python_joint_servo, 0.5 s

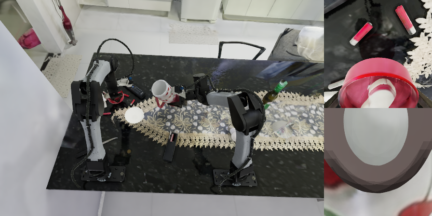R joints 23 117 68 11 -56 -51, 387 4 104, 9 94 -34, 96 2 29, 77. L joints 0 123 105 -73 0 62, 410 309 74, -2 1 -100, -88 -47 1, 88. Camera -176 44 892, 53 0 -85, 3 -100 2
right.servo_j([0.402, 2.039, 1.193, 0.184, -0.972, -0.886])
right.gripper.move(0.077)
left.servo_j([-0.006, 2.149, 1.825, -1.271, -0.007, 1.080])
left.gripper.move(0.088)

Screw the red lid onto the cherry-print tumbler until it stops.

right.gripper.move(0.036)
left.servo_j([-0.101, 1.937, 1.787, -1.303, 0.081, 0.848])
left.gripper.move(0.046)
